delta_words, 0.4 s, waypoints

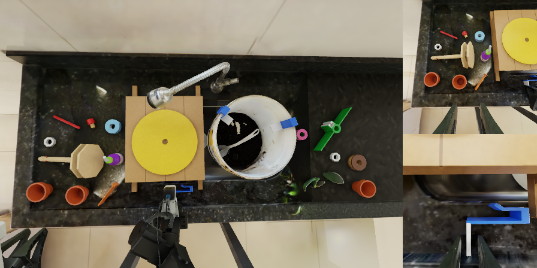R -55 668 -170, -1 87 48, 100 0 3, 23. L -317 430 -174, 0 82 57, 100 0 0, 31. Camera 692, 6 99 8, 100 -6 0

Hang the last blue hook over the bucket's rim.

R left 1 up 1 tipaway 0 close 23 L right 0 tipaway 0 open 1
